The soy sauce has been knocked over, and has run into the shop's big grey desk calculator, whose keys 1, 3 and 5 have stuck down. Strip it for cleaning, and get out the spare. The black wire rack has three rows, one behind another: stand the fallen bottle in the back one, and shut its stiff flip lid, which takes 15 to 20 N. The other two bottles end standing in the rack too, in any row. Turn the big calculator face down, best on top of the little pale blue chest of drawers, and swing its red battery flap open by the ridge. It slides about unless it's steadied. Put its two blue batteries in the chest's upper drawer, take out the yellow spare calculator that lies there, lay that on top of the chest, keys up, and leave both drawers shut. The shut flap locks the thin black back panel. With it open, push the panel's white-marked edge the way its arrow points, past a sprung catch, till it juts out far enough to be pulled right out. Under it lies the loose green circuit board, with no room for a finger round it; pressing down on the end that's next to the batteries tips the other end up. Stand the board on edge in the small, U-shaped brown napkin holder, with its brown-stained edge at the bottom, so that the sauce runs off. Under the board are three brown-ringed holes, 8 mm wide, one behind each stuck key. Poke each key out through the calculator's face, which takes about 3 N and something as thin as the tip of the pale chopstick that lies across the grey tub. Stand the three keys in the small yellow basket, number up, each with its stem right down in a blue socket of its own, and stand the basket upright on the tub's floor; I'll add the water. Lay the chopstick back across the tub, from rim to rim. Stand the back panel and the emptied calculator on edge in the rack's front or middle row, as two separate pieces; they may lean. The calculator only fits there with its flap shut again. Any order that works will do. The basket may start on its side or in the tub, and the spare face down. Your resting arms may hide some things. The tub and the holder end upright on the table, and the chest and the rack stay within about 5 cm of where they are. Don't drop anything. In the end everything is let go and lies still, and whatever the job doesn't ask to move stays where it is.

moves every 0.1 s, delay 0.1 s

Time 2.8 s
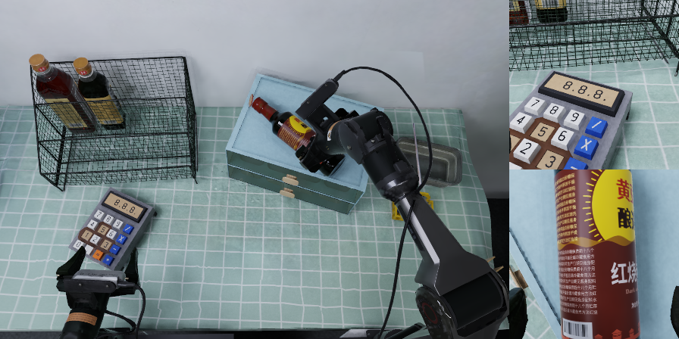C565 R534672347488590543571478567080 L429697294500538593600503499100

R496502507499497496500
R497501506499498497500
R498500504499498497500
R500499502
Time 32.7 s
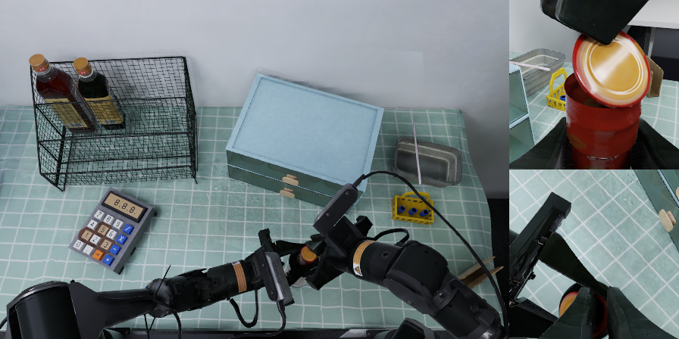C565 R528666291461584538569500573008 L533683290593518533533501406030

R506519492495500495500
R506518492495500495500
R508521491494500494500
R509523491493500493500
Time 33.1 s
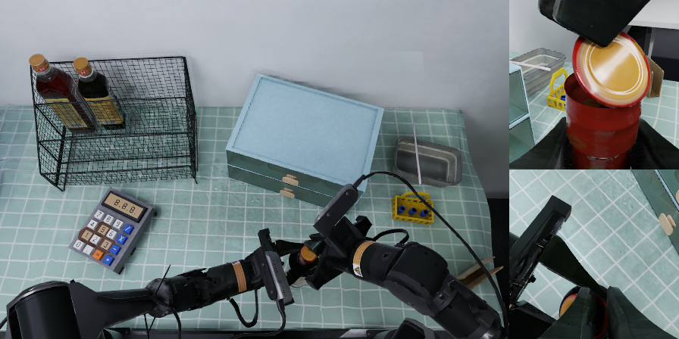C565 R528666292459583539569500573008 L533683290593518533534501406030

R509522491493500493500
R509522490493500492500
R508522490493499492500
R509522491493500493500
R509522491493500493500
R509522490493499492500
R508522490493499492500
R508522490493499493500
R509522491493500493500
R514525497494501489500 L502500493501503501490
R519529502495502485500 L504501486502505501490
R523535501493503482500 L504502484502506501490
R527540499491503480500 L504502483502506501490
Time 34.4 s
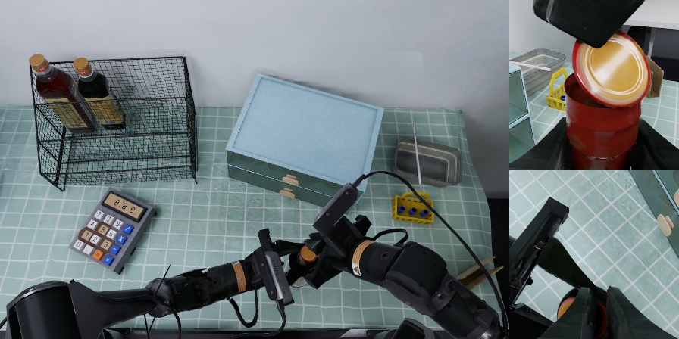C565 R528668293462584539569497572008 L533683290593518533533501406030

R526537494490503482500 L504502485501505501490
R518525496494502488500 L504503484500505502490
R514516498496501492500 L505503483500506502490
R514515499497502492500 L505503482500506502490
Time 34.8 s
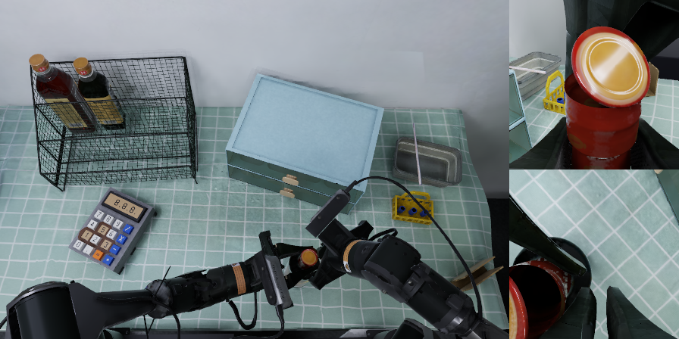C565 R536680292482594530570490571008 L533683288593518531531504405030

R510510499498501494500 L504503484499505501490
R506505500499501497500 L504503485498505501490
R503501500 L504504487497504501490
L503504487497504501490
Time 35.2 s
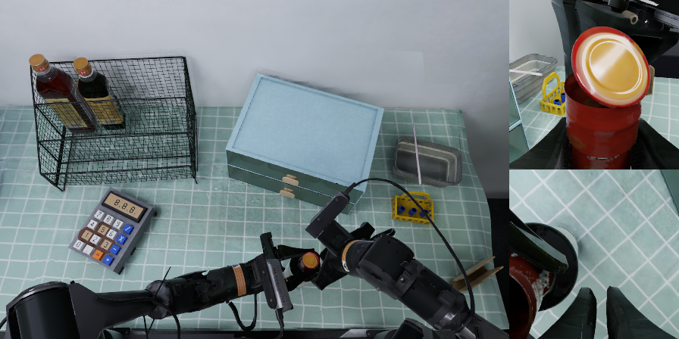C565 R538683292488595528569488571008 L533683287594517530529506404030

R501501499 L503503489497503501490
R501502499499500501500 L503503490497503501490
R499503498498499502500 L503503492497502501490
R497503497498499503500 L503502493497501500490
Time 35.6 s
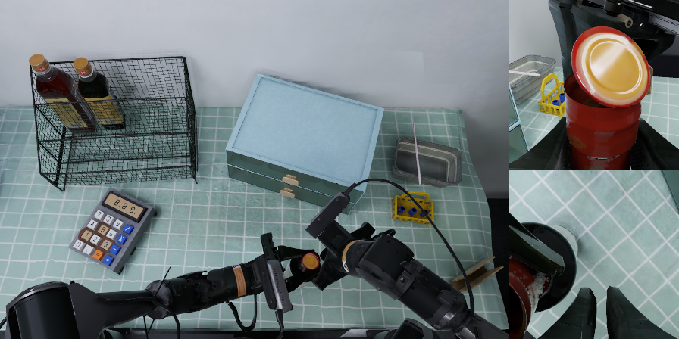C565 R539684292489595528570488571008 L533683287594517529528507404030

R494503496498499505500 L502502495496501500490
R493503495498499506500 L502501496496501500490
R492503496499499506500 L502501497496500500490
R492502496499498505500 L502500498496500499490
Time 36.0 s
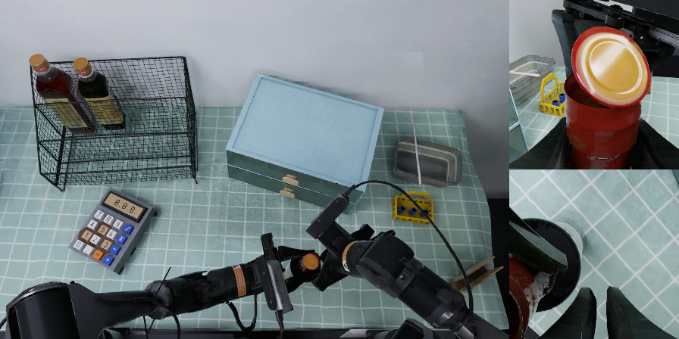C565 R538686291487596525570491571008 L533683287594517529528507404030

R493501496499498505500 L502500499496500499490
R492502495499498505500 L502500500496499499490
R492503494499499505500 L502500500496499499490
R492503494499499505500 L502499500496499499490
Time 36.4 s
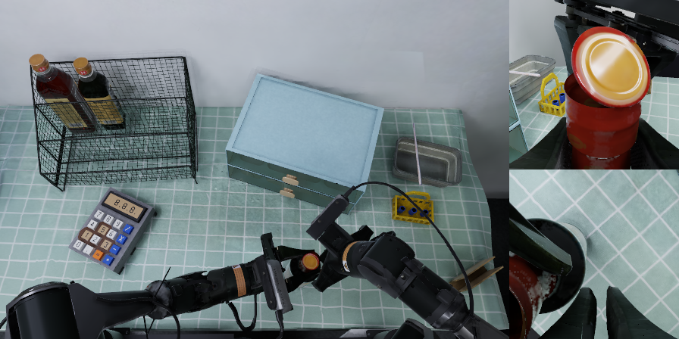C565 R538686290485596525569492572008 L533683287594517529528507404030

R493502495499499504500 L502499500496500499490
R493501495499499504500 L502499499497500499490
R487490499502498508500 L501500502496499499490
R481478503506498513500 L501500505496498499490
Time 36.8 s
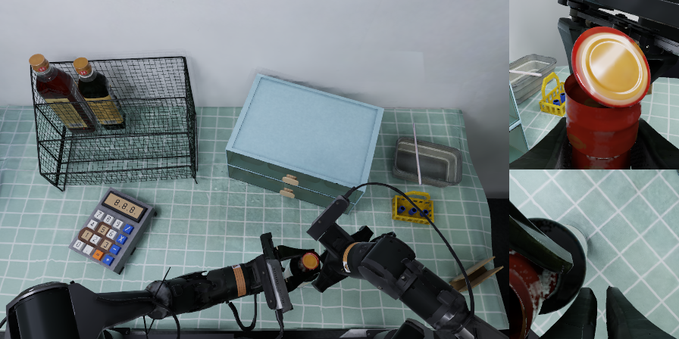C565 R538687290485596525570492571007 L533683287594517530529506404030

R477467506509498517500 L500500507496497499490
R474458509512498520500 L499500508496497500490
R475455509513498520500 L499500508497497500490
R477455508512498519500 L499500508498497500490
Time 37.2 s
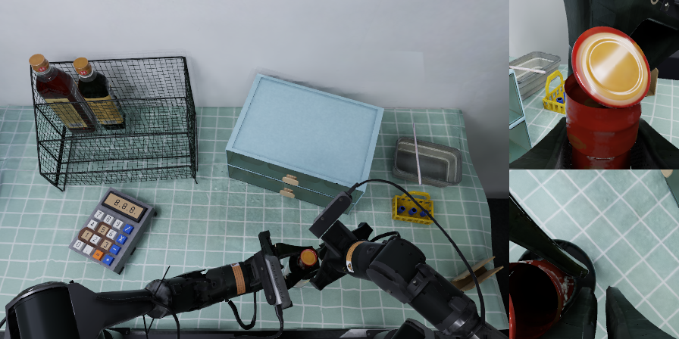C565 R534680292473591532570496571007 L533683289593518531531503405030

R483467505509498514500 L500500506498497500490
R490470502505498508500 L500500505
R494472500503499505500 L501500504
R495473498502499504500 L501500503
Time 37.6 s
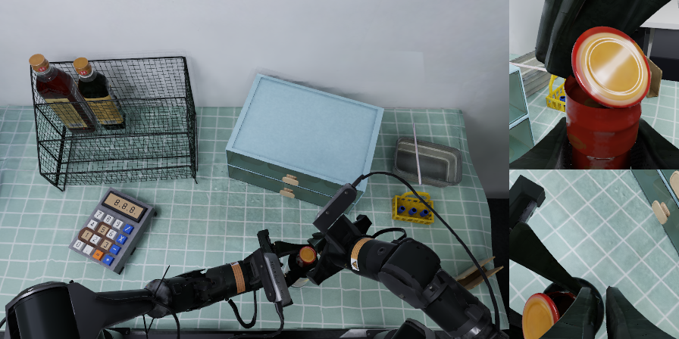C565 R530669294462584539570498572007 L532683290593518533533501406030

R499481495501499503500 L501500502
R502486492 L501500502
R504489492 L501500502
R504488491500499503500 L501500502
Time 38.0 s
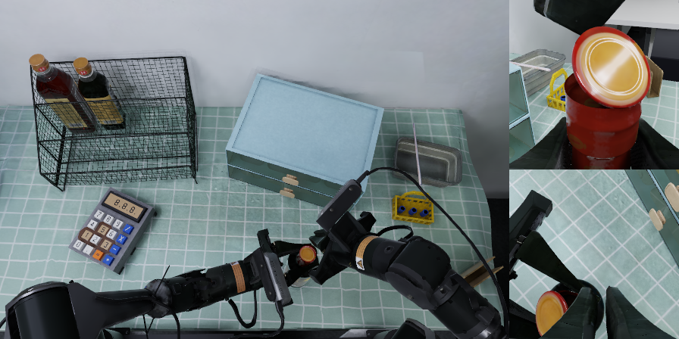C565 R530666293462584539569498572007 L532683290593518533534501406030

R503487492501499504500
R503487492501499504500
R504487492501499504500
R503489494501499503500
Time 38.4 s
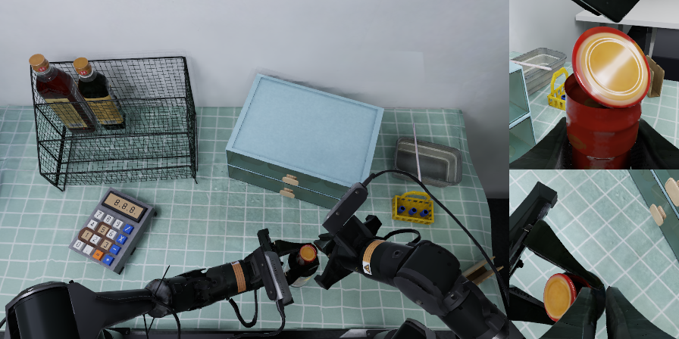C565 R532665291462584538569499572007 L532683290592518533534501406030

R501490496502499503500
R499491498502499503500
R498492498502499503500
R498492498501499503500
R498492498501499503500
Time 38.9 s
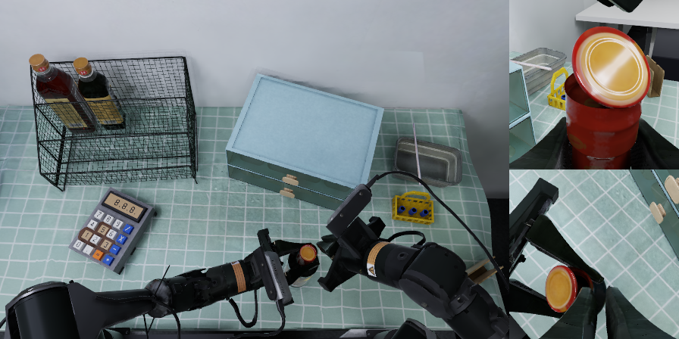C565 R533664291462584538569499572007 L532683290592518533534501406030

R499493498501499503500
R499496499
R500498500
hold
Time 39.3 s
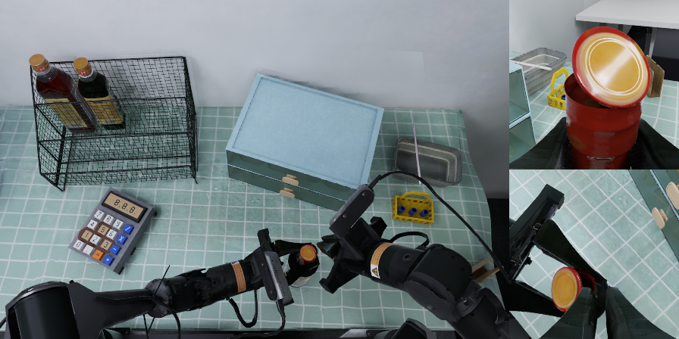C565 R532662290459583538568500573007 L532683290592518533534501406030

hold
R495501501
R491504502500499499500
R487505503500498499500
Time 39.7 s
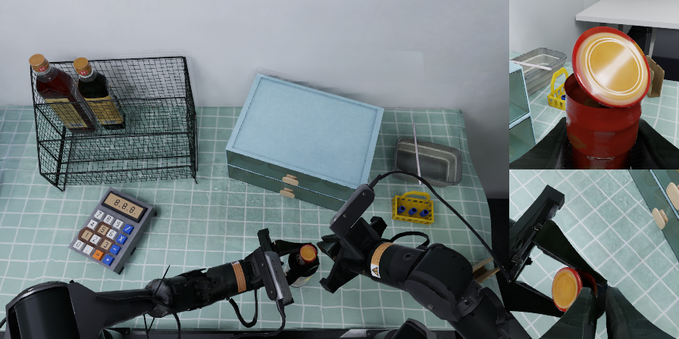C565 R532662290459583538568500573007 L532683290592518533534501406030

R486506505
R490505505
R494504505
R497506504
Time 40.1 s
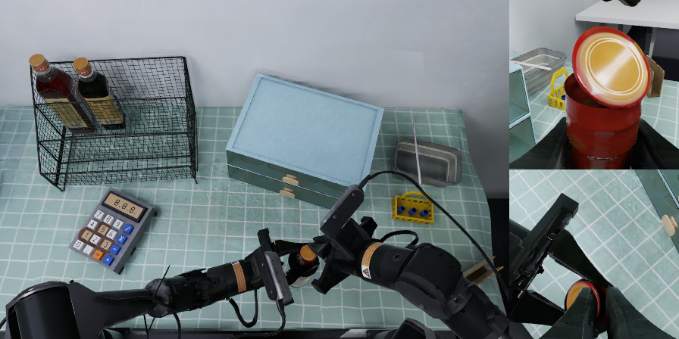C565 R529663290458583537566501575007 L532683290592518533534501406030

R498509504
R498512503
R499515503
R500512502
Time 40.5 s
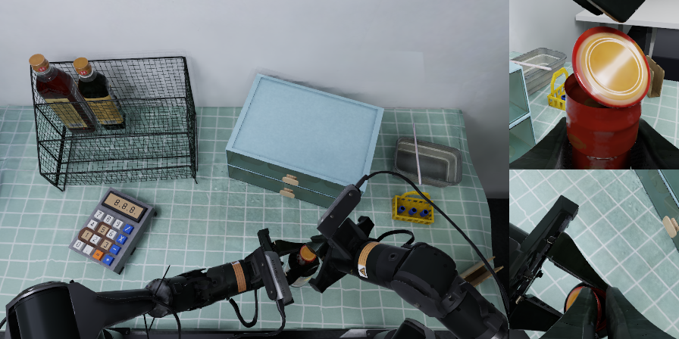C565 R528664290457583537566501575007 L532683290592518533534501406030

R500509502
R501509501499500498500
R502511500498500497500
R502511499498500496500
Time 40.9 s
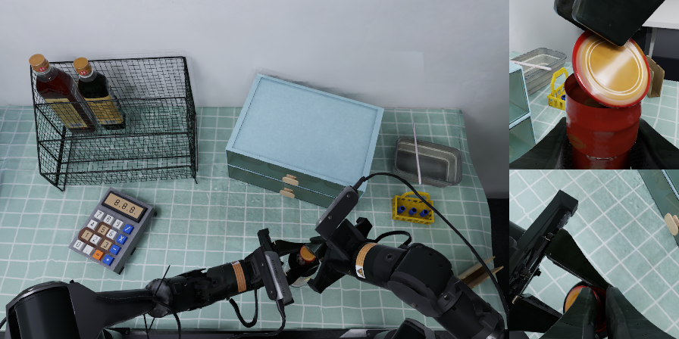C565 R528666290458583537566501575007 L532683290592518533534501406030

R503513499497500495500
R504515498496500495500
R505516498496500494500
R505515497496500494500
R505515497496500495500
R505514497496500495500
R505514497496500495500
R505514497496500495500
R505514498497500495500
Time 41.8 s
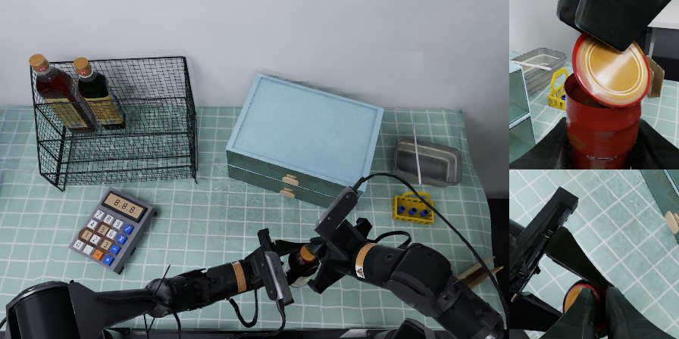C565 R528667290458583536566500575007 L532683290592518533534501406030

R505513497497500495500
R505513497497500495500
R512520500496501491500 L502500493501503501490
R518527503496502486500 L503501487502505501490
R522532503495503483500 L503502485502505501490
R526538502493503480500 L503502484502506501490
R526537502493503481500 L503502484502506501490
R529540501492503479500 L503502482502506501490
R532544501491504477500 L504503480502507502490
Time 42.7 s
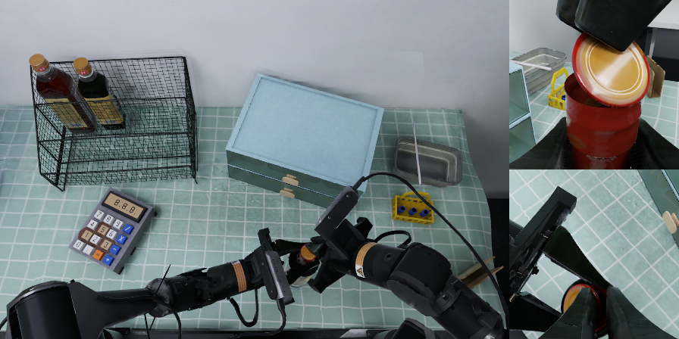C565 R528667291459583537566500575008 L533683291592518533534500406030

R534547501491504475500 L504503478503508502490
R534546500491504475500 L504503478503508502490
R535547499490504475500 L504503477503508502490
R536546497490503476500 L504503476503508502490
R536544496490503477500 L504503475503509502490
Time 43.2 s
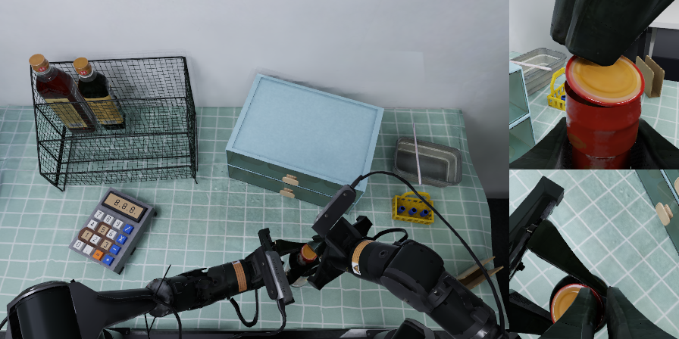C565 R530669292464586537567497574008 L533683290592518533534501406030

R537544495490503477500 L504503474503509502490
R537543494490503477500 L504504474502509502490
R500500500500500500500 L500500500500500500490
R500500500500500500500 L500500500500500500490
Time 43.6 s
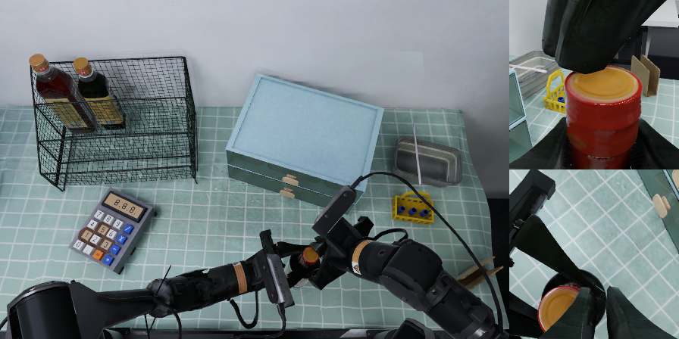C565 R531671292466587537568495574008 L533683289593518532532503405030

R500503500499500497500 L501500497
R501504499498500497500 L501500496
R510494507499503498540 L501500496
R519485516501505499540 L501500496
R521480520501505500531 L501500496
